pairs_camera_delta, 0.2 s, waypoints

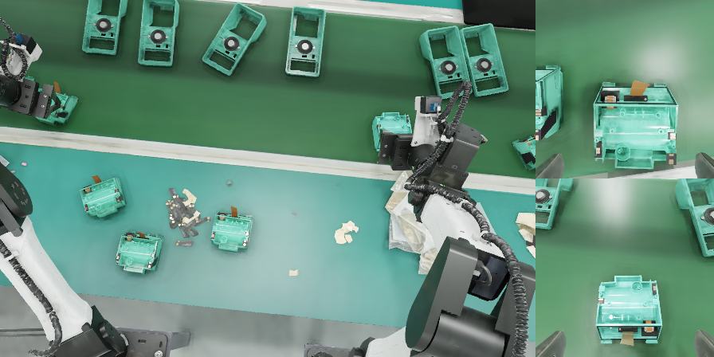R 283 -92 857, -5 -57 82, 100 -2 4, 93. L -496 -172 898, 6 -5 100, 96 27 -5, 93. Camera 865, 1 -33 -94

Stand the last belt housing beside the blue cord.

R: position x=+0 y=+0 z=+0 grip=+1 | L: position x=+2 y=+3 z=+6 rotation rx=-0.6 ry=+0.4 rz=-0.2 grip=+1
